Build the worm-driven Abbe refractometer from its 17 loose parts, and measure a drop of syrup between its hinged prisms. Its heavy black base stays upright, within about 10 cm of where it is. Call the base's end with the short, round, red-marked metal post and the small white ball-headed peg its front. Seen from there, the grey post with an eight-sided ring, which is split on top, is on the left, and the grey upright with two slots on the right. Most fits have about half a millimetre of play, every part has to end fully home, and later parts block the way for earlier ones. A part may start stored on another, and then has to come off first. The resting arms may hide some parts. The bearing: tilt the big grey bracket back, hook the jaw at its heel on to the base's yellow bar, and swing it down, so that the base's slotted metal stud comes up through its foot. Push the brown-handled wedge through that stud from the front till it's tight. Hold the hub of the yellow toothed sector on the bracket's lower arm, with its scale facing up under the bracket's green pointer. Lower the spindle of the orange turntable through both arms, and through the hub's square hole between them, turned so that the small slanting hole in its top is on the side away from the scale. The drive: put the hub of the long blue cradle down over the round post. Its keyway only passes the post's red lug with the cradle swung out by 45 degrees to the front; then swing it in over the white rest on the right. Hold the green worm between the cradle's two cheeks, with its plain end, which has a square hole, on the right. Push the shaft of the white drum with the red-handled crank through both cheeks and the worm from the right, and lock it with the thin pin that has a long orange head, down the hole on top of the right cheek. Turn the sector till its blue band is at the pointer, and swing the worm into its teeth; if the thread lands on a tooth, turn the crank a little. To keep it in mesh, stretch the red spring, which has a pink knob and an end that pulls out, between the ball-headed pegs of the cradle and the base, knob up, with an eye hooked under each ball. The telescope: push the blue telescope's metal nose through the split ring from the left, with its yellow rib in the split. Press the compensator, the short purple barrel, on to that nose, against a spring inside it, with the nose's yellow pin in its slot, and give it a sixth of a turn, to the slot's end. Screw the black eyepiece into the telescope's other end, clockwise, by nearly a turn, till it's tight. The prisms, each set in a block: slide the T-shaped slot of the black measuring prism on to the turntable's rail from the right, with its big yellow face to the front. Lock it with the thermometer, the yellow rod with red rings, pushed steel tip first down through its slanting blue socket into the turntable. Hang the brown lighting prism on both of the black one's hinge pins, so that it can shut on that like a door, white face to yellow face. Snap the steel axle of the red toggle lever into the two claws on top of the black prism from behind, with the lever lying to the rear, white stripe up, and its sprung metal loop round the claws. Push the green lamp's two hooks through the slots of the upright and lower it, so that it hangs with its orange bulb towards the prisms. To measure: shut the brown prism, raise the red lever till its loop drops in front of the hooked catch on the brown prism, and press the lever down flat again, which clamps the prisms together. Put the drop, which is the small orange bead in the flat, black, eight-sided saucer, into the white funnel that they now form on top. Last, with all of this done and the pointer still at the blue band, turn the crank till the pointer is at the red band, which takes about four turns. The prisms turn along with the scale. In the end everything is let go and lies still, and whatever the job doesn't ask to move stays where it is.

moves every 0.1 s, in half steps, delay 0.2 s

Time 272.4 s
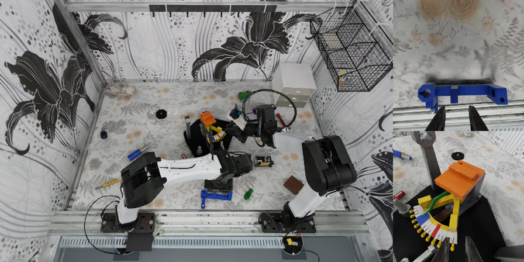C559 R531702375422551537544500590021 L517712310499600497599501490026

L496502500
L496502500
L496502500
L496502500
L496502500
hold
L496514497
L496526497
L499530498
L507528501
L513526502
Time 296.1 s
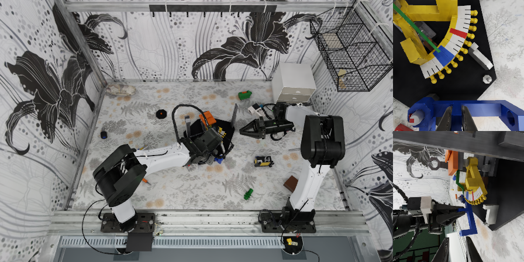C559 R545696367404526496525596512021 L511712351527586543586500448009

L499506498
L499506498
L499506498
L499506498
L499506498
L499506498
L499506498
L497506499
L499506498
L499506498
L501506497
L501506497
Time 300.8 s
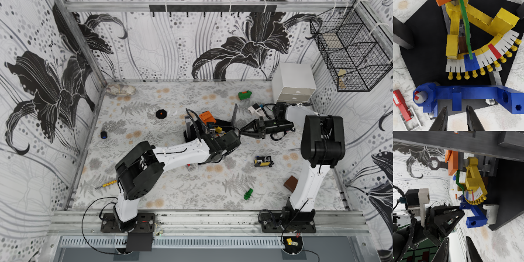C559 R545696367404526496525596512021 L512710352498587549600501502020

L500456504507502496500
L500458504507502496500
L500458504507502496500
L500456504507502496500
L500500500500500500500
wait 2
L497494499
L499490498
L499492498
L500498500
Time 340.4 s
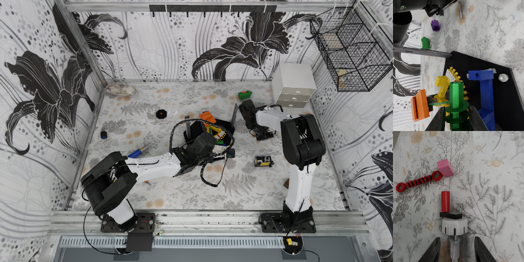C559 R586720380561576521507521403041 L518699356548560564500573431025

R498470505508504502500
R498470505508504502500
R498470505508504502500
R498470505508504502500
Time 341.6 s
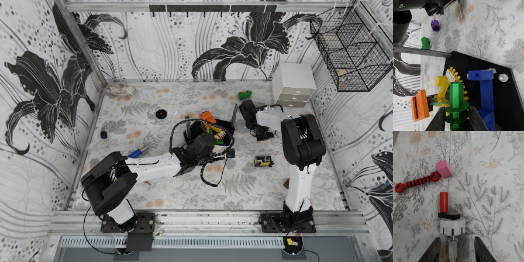C559 R586720379561576520512517402041 L518699356548560564500573431025

R504482500449440519500
R502486499447434520500
R496486502451430522500
R494488501452428524500
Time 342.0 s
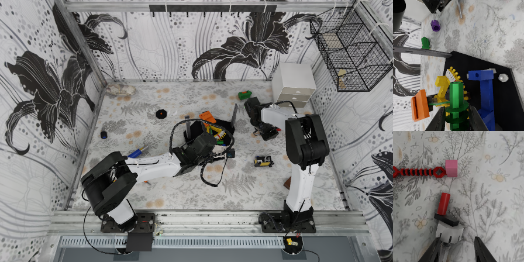C559 R588720379554583514536493407041 L518699356548560564500573431025

R494490501455426527500
R495490498456424528500
R493492495457420530500
R491492496459418529500
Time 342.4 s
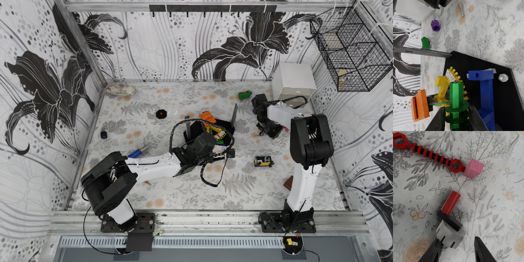C559 R590721379544589511565476428041 L518699356548560564500573431025

R490492494463416529500
R487488500469416531500
R485482506477414533500
R484480509480414534500
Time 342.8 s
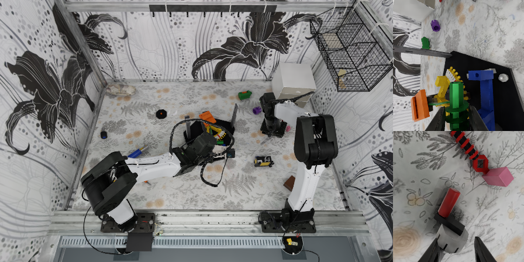C559 R592723377532595505589472464041 L518699356548560564500573431025

R485476510485412535500
R484472513490412535500
R484468516497412536500
R482466517501410536500
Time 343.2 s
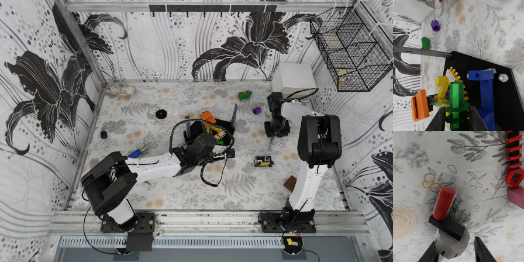C559 R592724376519598501598481505041 L518699356548560564500573431025

R483462518506410536500
R481458519510410535500
R482456521515410535500
R482452521519410535500
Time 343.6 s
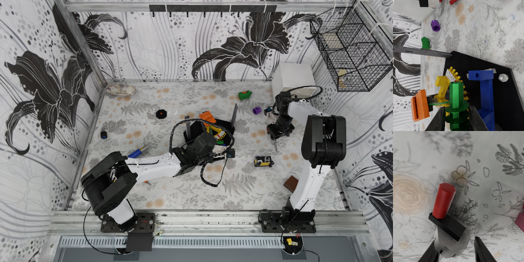C559 R594724376506600501589494545041 L518699357548560564500573431025

R482450521523410533500
R482448521527410533500
R482448521532410533500
R482446521533410532500
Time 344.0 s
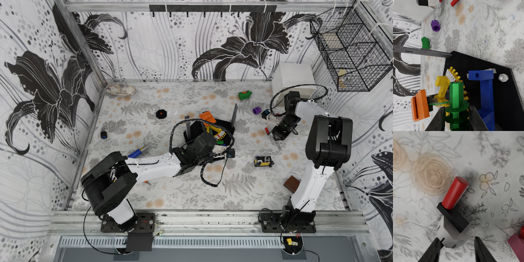C559 R595722376494600504563501577041 L518699356548560564500573431025

R483446523537412530500
R480446522540414528500
R481444524542420527500
R481444524543428524500
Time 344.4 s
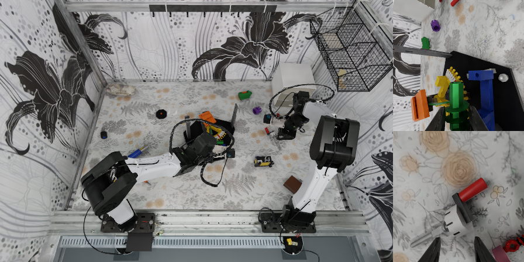C559 R596721376482598508527498596041 L518699356548560564500573431025

R478452523539442522500
R477460524536452519500
R476464522528468519500
R477466517521482518500
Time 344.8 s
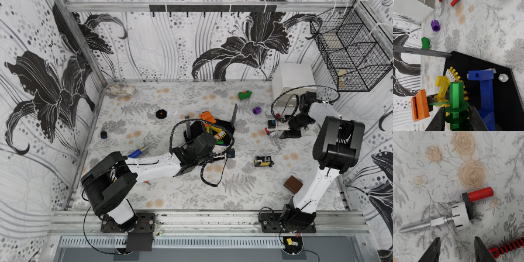C559 R596719378473596513497486599041 L518699357548560564500573431025

R480468513514492517500
R482468510511496517500
R482470510510498515500
R482470510510498515500
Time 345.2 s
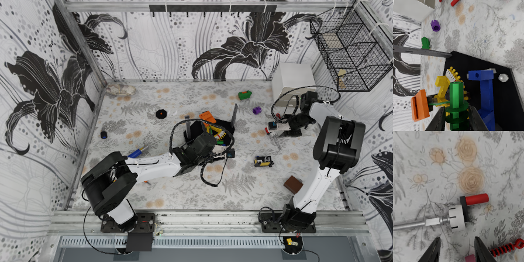C559 R596718379471595515490482598041 L518699357548560564500573431025

R484470509510500515500
R484470509509500516500
R484470509509500516500
R483470507509500516500
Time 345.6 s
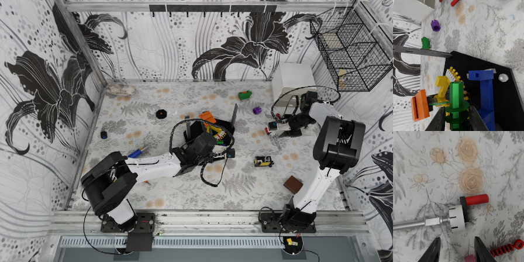C559 R596718379471595515489481598041 L518699357548560564500573431025

R481470508509500516500
R481470508509502516500
R483470507509502516500
R483470507509502516500
R481470508509500516500
R481470508509502516500
R481470508509502516500
R483470507509502516500
R483470507509500516500
R483470507509500516500
R483470507509502516500
R483470507509502516500
R483470507509502516500
R483470507509502516500
R483470507509502516500
R483472507508500514500
R485478506506500511500
R489488504502500508500
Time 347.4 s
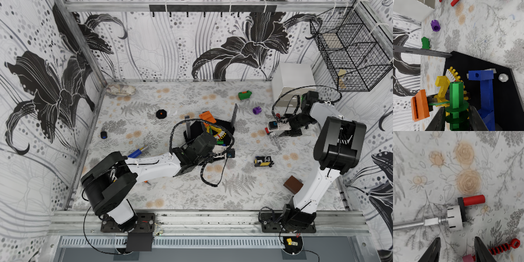C559 R595716380468593517490478597041 L518699357548560564500573431025

R492492502
R494494501
R494494501
R494494501
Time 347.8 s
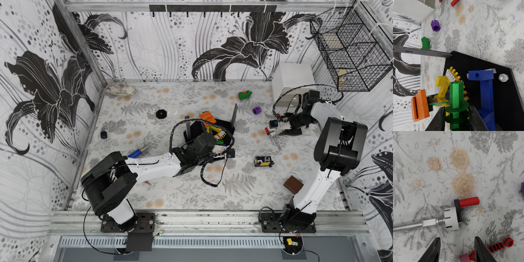C559 R594716380466592518490477597041 L518699357548560564500573431025

R494494501
R494494501
R496494500
R496494502
R499496503
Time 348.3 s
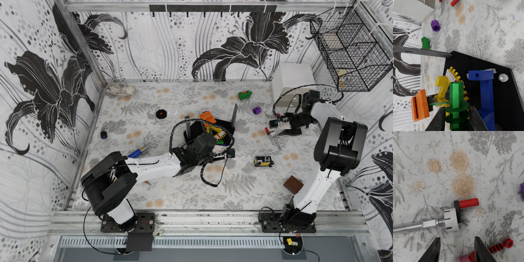C559 R594715380465592518490477597041 L518699357548560564500573431025

R499496503
R500496504
R500496504
R500496504
R500496504
R500496504
R500496504
hold
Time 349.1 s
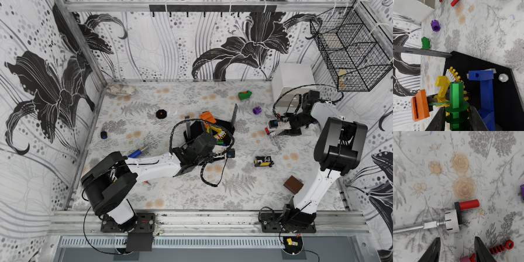C559 R593715380465592518490477597041 L518699357548560564500573431025

hold
hold
hold
R501498497496520505500
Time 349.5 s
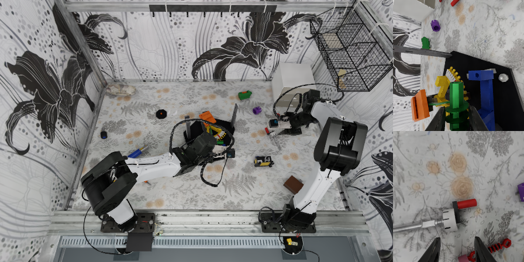C559 R593715380465592518491477597041 L518699357548560564500573431025

R503496496490540507500
R502496495484558513500
R502498492484570516500
R502504492483576518500
R502506495481578519500
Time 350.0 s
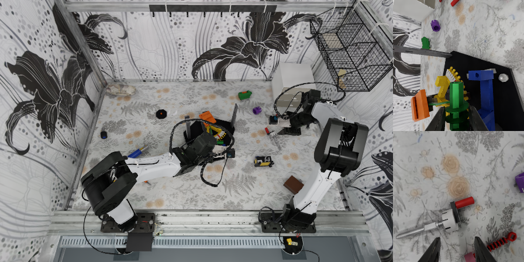C559 R593713380465591520513484598041 L518699357548560564500573431025

R502506499482578521500
R500504500485578522500
R502504499485578522505
R502504499486578524505
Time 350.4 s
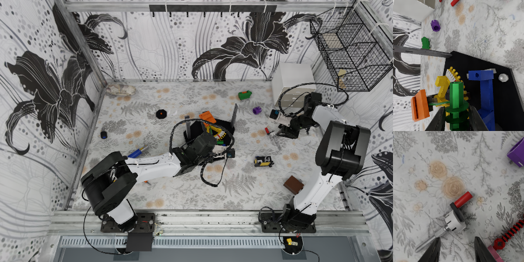C559 R593714378464591523550497587041 L518699357548560564500573431025

R502502504486576524505
R501504502486574524500
R502504504487568523500
R501504502489564522500
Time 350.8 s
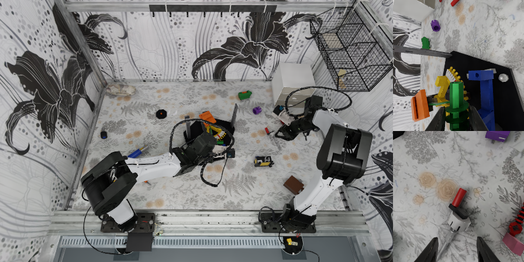C559 R593714376464589527577512562047 L518699357548560564500573431025

R498506505492554518500
R495508507495544516500
R496506509499530510500
R500504509503518505500
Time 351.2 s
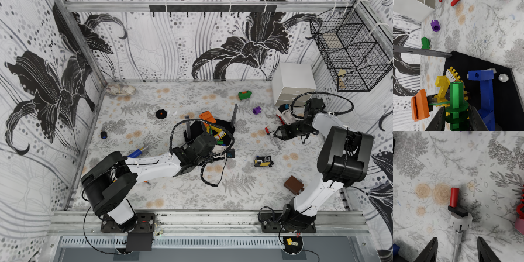C559 R592715376464588531590524537047 L518699357548560564500573431025

R502502508505508502500
R502502508506504499500
R501502506506500499500
R502502504505500497500
